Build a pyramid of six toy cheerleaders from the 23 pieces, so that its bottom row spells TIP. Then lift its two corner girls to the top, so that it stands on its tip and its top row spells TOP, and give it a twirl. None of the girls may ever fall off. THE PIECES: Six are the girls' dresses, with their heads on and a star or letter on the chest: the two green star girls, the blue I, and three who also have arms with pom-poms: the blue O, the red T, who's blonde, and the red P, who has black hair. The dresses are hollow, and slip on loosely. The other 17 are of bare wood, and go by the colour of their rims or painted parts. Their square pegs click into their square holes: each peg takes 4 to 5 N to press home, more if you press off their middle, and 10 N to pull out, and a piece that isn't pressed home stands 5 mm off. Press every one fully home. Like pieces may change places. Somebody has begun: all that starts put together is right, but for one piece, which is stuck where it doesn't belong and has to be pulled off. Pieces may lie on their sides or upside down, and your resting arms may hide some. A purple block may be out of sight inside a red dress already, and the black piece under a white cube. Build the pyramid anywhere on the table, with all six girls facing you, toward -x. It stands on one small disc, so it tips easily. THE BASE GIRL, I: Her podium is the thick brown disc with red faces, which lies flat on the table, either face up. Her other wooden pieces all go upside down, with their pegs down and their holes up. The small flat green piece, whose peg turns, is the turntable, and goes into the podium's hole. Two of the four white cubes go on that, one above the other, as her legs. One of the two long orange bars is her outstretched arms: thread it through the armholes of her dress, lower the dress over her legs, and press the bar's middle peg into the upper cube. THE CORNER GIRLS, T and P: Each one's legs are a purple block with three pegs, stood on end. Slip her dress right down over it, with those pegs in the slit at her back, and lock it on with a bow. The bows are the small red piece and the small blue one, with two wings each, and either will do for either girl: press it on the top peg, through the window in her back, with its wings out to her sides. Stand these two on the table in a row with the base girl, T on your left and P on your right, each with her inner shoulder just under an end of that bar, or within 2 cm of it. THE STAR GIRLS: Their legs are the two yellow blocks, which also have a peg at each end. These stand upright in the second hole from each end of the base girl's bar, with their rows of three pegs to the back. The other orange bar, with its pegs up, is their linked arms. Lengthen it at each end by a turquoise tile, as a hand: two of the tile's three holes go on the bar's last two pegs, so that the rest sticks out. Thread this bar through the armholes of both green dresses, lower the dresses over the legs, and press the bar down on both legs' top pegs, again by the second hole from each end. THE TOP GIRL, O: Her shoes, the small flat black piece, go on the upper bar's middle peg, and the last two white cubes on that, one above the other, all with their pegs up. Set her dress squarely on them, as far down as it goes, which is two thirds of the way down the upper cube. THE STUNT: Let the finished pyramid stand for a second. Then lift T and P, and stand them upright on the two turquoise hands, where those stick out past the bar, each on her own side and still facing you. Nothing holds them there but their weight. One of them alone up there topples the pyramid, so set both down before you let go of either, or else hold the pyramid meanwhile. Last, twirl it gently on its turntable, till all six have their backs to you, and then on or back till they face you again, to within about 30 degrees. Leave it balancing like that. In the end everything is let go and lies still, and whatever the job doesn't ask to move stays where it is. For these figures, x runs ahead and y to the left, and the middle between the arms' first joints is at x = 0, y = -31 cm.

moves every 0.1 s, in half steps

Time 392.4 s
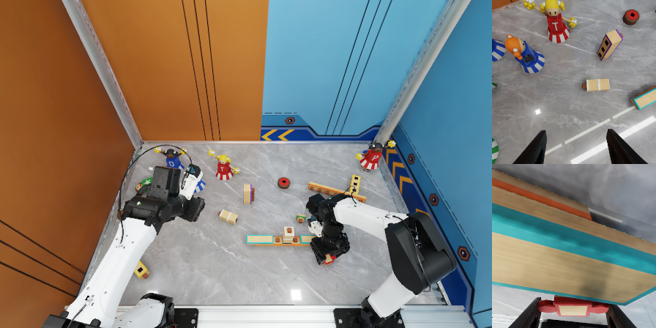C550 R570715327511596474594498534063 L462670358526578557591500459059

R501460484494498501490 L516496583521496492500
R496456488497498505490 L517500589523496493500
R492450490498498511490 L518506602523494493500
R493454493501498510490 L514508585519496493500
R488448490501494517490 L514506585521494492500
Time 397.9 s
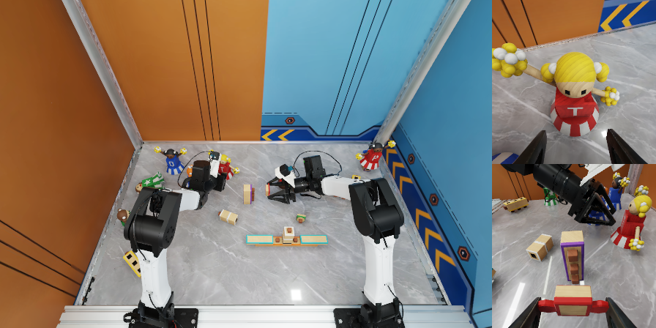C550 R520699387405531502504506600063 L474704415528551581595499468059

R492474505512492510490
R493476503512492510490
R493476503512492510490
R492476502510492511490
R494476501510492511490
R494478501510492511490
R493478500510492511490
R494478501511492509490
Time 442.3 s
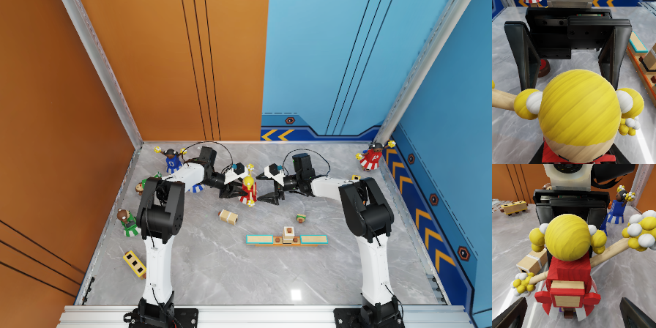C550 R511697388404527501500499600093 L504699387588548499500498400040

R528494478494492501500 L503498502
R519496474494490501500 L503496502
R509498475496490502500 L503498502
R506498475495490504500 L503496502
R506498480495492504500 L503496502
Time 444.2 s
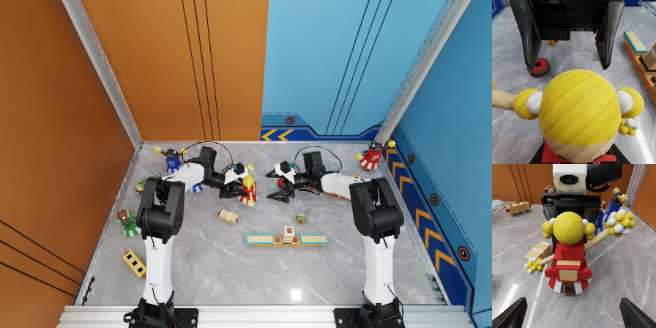C550 R519694388404527501500499600093 L504699387588548499500498400040

R495504490 L502498504
R495504492 L502498504
R494504494 L501496503
R496504495 L502496504
R496504495 L502498504
R496504495 L502498504
R496504495 L501498503
R496504495 L501498503
R496504495 L502496504
R496504495 L502498504
R496504495 L502496504
R498504496 L501496503
R497504498 L502498504
R498504499 L502498504
R498504499 L502496504
R498504499 L501482498497498501490
R498504499 L499466494494498501490
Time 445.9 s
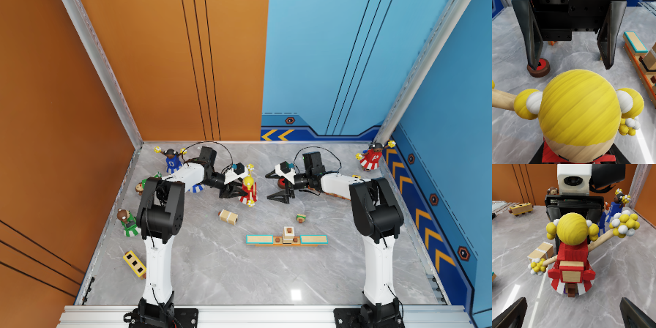C550 R519694387403526499499500600093 L504699387588548498500497400040

R498504499 L494454501495494504490
R498504499 L491442511497490508490
R498504499 L475442520499474516490
L461442527501462524490
L447440535503450525490
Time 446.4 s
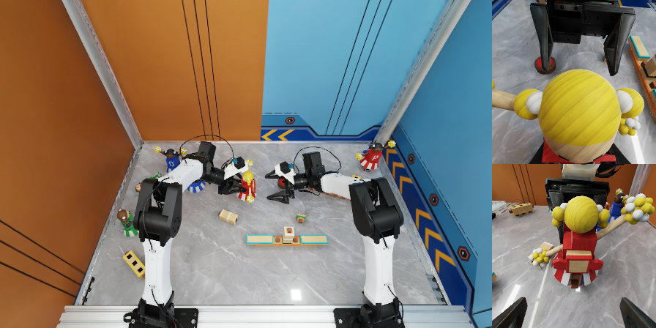C550 R518694387403526499499500600093 L502695388585553502506493400040

L438444541506444525490
L437456550505438522490
L439462558505436518490
L443466571508434514490
L445462579511434509490
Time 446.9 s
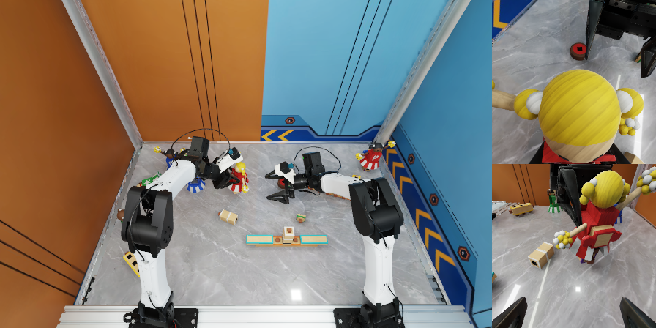C550 R518694387403526499499500600093 L493690396572564527540495408040

L446460592516432505490
L449458598518432502490
L452458609520432498490
L455460616522432495490
L456468624523432493490
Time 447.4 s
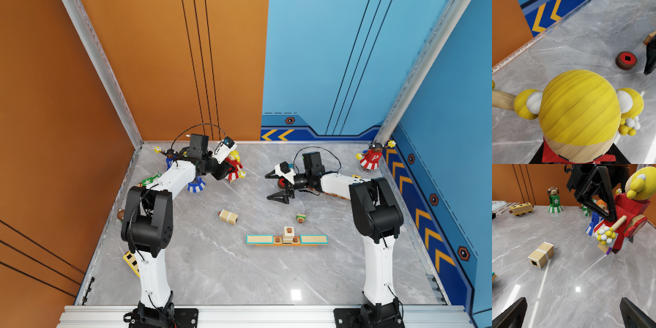C550 R518694387403526499499500600093 L487689409559565549566498425040

L459476631524434492490
L468474606521448492490
L467468604525450490490
L467462607526450488490
L473456599528456489490
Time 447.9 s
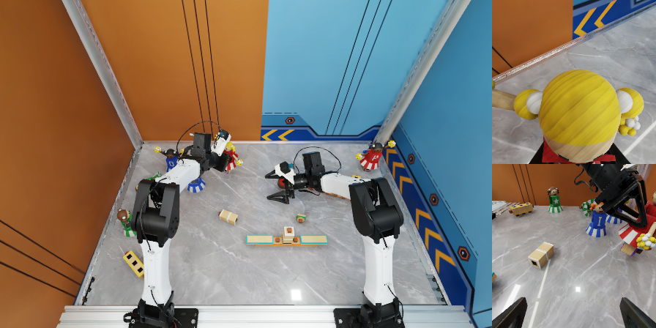C550 R518694387403526499499500600093 L482694427543562566585497447040

L475460595528458489490
L477462585528462489490
L481460583528466489490
L484466566526474493490
L487468551524480496490
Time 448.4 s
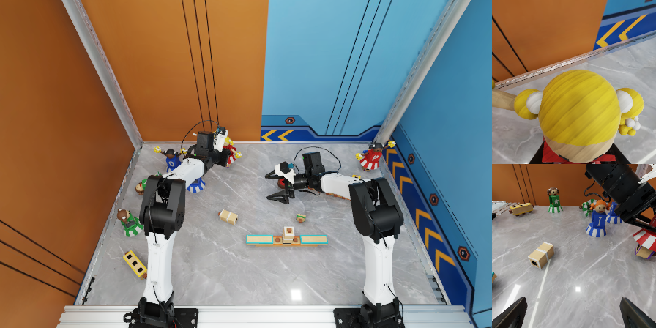C550 R518694387403526499499500600093 L480697436536558573591495459040

L490468541523486498490
L492464538524488499490
L492464535523488498490
L491464532522488500490
L492470528519488500490
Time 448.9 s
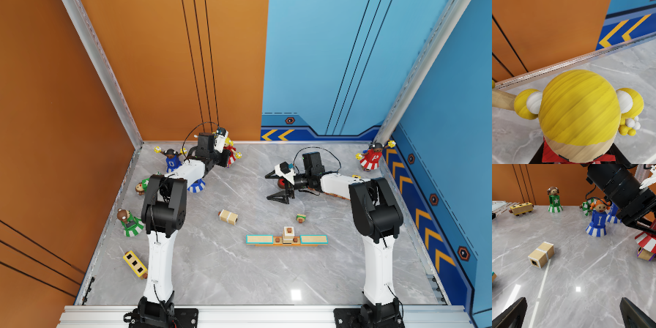C550 R518694387403526499499500600093 L480699437536557574591495460040

L491476525517488499490
L489480524516488501490
L489478524516488501490
L489478521516488501490
L489478521514488500490
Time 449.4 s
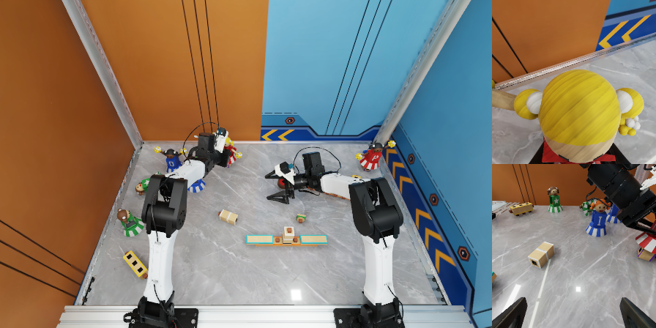C550 R518694387403526499499500600093 L480699438536556574591495460040

L489478521514488500490
L489478521514488500490
L489478521514488500490
L489478521514488500490
L490478520513490501490
L493482515512492500490
L495486511509496501490
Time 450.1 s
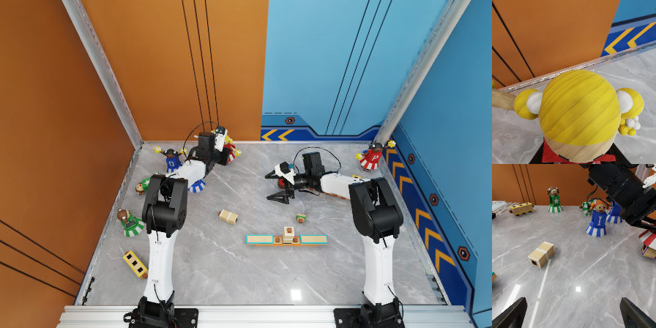C550 R518694387403526499499500600093 L479698440533554578593497463040

L497490508507498500490
L497492505
L498494503
L498494503
L498494503
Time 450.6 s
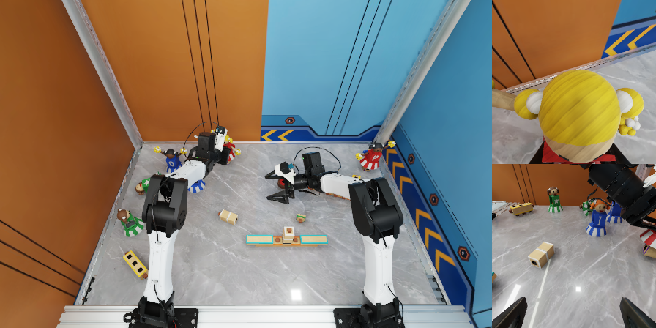C550 R518694387403526499499500600093 L479697440532553578593497463040

L498494503
L498494503
L498494503
L498494503
L498494503
L498494503
L499494502
L499494502
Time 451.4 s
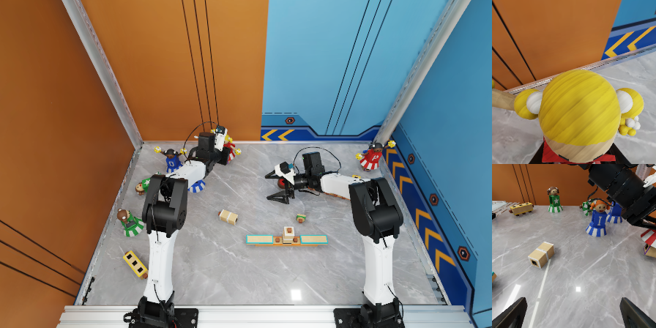C550 R518694387403526499499500600093 L479697440533552579593498463040

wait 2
L499502502
L498506503503498502490
L499510502
L500514500
L500516500
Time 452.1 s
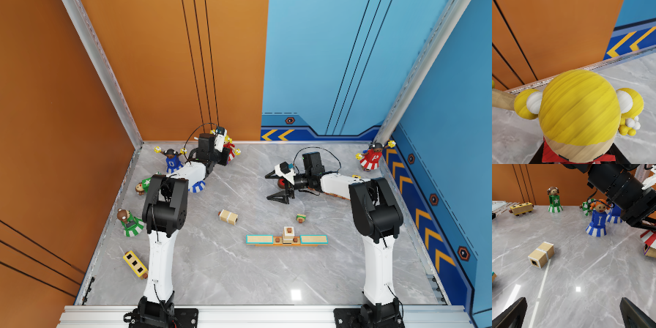C550 R518694387403526499499500600093 L479698441531551580593498464040

L503516499
L502510501
L502506501
hold
hold
